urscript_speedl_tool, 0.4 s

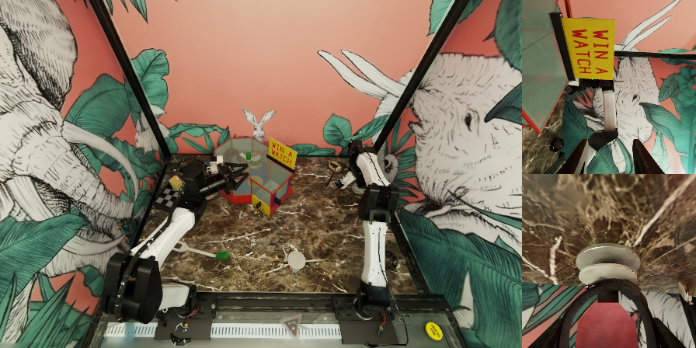R 504 808 642, 52 85 10, -20 0 98, 70. L -50 561 488, 84 5 54, 2 -100 6, 37. Camera 874, 1 76 65, 100 -1 0

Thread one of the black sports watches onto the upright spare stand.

speedl(in_tool([-0.005, 0.001, 0.003, 0.00, -0.04, -0.01]), a=5) # right
rq_move(89) # right
speedl(in_tool([-0.078, -0.079, 0.011, 0.49, -0.14, -0.21]), a=5) # left
rq_move(111) # left
